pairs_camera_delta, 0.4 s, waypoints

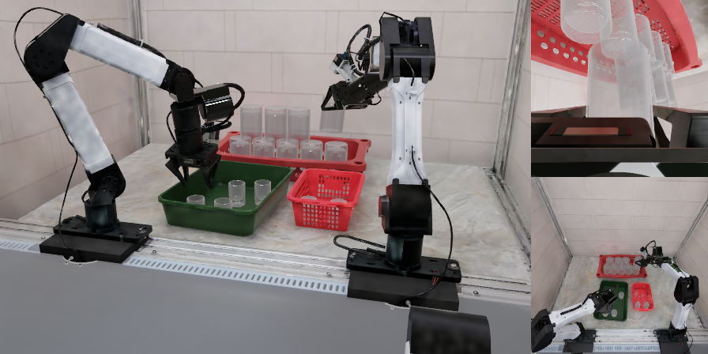R 185 -192 1391, -57 30 76, -78 11 -62, 65. L -154 12 1162, 9 85 53, -93 -12 34, 59. Camera 489, 0 -94 -33

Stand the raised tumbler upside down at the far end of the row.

R: position x=-14 y=-11 z=+28 rotation rx=+3.5 ry=-0.4 rz=-5.9 grip=-11 | L: position x=-15 y=-5 z=-3 rotation rx=+0.4 ry=-3.3 rz=+2.8 grip=-1
